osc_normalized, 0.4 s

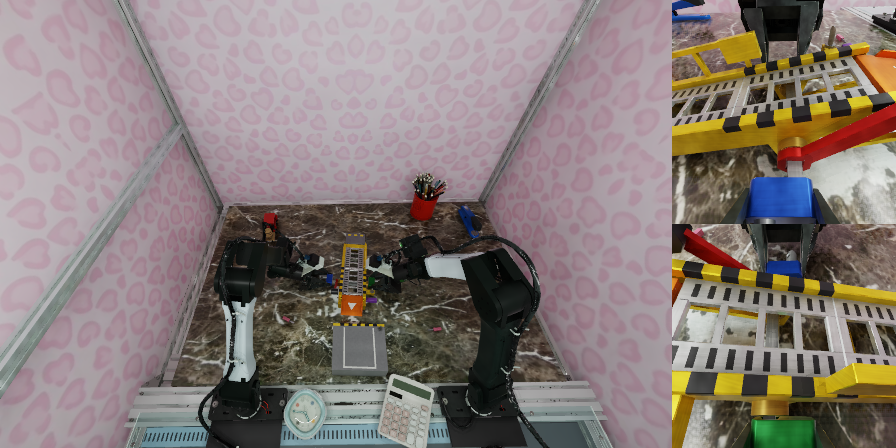R 344 -57 29, 7 77 -63, 99 -10 -2, 38. L 359 99 28, -10 -94 -32, -99 10 0, 38. Camera -122 59 876, 65 1 -76, -1 -100 -2

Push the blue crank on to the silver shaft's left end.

[0.004, -0.006, -0.006, -0.013, 0.004, -0.003, 0.44, 0.004, 0.004, -0.004, 0.000, 0.000, 0.000, 0.46]
